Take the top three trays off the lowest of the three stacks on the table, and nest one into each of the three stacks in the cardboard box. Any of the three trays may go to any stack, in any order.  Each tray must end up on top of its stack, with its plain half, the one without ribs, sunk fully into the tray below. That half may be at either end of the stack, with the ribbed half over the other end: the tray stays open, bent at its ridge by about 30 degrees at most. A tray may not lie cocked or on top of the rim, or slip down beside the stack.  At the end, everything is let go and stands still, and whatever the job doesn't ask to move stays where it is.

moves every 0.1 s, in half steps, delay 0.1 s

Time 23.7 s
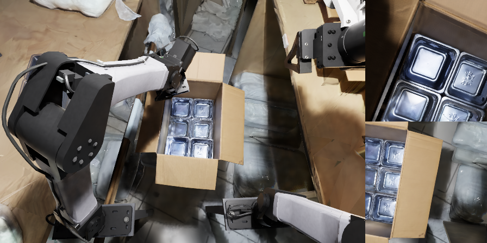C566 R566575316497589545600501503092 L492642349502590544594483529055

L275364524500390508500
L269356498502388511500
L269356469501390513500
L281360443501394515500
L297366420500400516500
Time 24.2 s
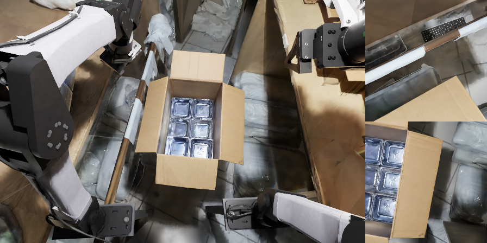C566 R566575316497589545600501503092 L451620357473589537554482582055

L319374405500408516500
L344384396500418518500
L372396398500430518500
L402412409498446516500
L434432431499462514500
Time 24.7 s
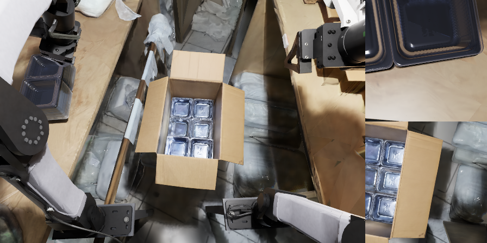C566 R566575316497589545600501503092 L420601345455587518505482598055

L460452452497478514500
L477462468497488512500
L483466477497492512500
L482466481499494512500
L483468484499496512500
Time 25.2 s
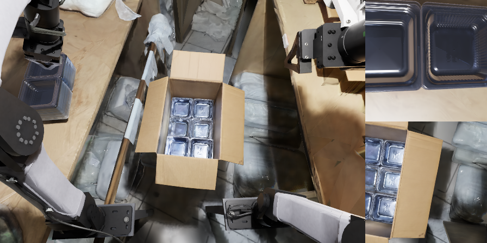C566 R566575316497589545600501503092 L415597340452587512494483598055

L483472484499496512500
L485474486500498508500
L490480491501498506500
L493486494
L497492497
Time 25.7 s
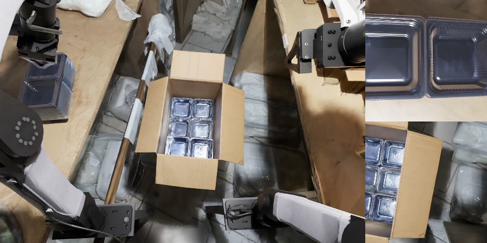C566 R566575316497589545600501503092 L413594339448585511493483598055

hold
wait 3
L490514506500500500500
L479528512497500503500
L461550518493500504500
L449572523488500507500
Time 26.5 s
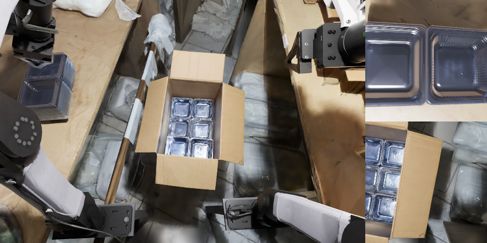C566 R566575316497589545600501503092 L411594338447584510492483598055

L460570523488502507500
L457586525484504507500
L455600526480506508500
L455600525480504506500
L458602523480504506500
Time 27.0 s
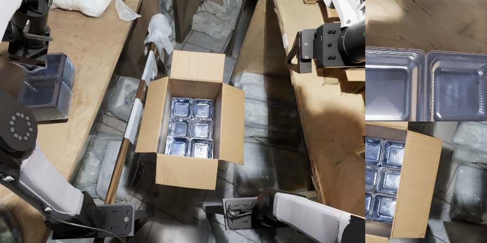C566 R566575316497589545600501503092 L402601339443582506490486598055

L464598520481506504500
L476584515483506504500
L483584512483506502500
L489584510482506500500
L491584510482504500500
